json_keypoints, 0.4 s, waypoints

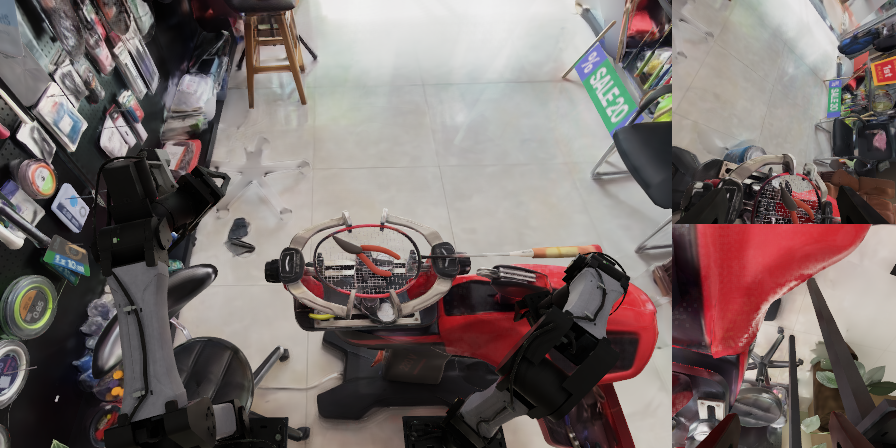R 196 -403 1030, -4 16 -99, -97 -24 -1, 57. L 375 239 1322, 80 -33 -51, 18 -68 71, 69. Camera -90 4 1902, 55 1 -83, -1 -100 -2
{"right": {"points": [200.2, -422.4, 1148.0, 233.1, -393.4, 1029.9, 158.7, -412.2, 1029.5]}, "left": {"points": [279.2, 278.1, 1382.9, 382.6, 208.8, 1353.2, 366.7, 269.4, 1290.0]}}

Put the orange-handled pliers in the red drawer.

{"right": {"points": [225.8, -346.2, 1208.8, 261.0, -301.3, 1096.4, 207.3, -355.3, 1084.5]}, "left": {"points": [279.1, 278.1, 1382.9, 382.6, 208.7, 1353.3, 366.7, 269.5, 1289.9]}}
